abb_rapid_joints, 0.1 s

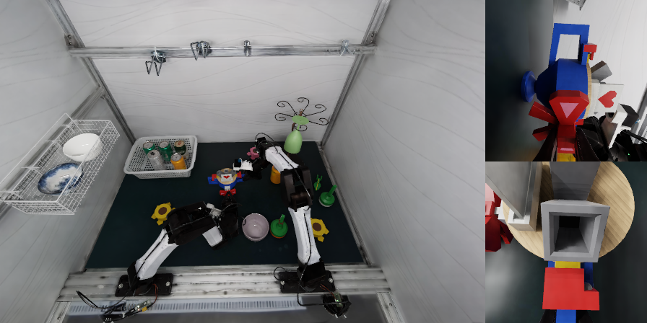R joints 15 137 118 -63 -37 -77, 451 -80 67, -5 60 -80, 100 8 -1, 12. L joints -61 137 53 85 -66 -91, 352 -3 66, 100 9 0, 0 4 100, 15. Camera -135 -60 882, 65 -1 -76, -2 -100 0
T_ROB_R: MoveAbsJ [14.6,137.4,118.0,-62.7,-36.8,-76.5], vmax, fine, tool0;
T_ROB_R: g_MoveTo 11.9;
T_ROB_L: MoveAbsJ [-61.2,136.9,53.3,85.1,-65.6,-90.8], vmax, fine, tool0;
T_ROB_L: g_MoveTo 15.3;

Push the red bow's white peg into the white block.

T_ROB_R: g_MoveTo 0.0;
T_ROB_L: MoveAbsJ [-61.1,133.3,51.5,77.7,-64.3,-93.9], vmax, fine, tool0;
T_ROB_L: g_MoveTo 0.0;
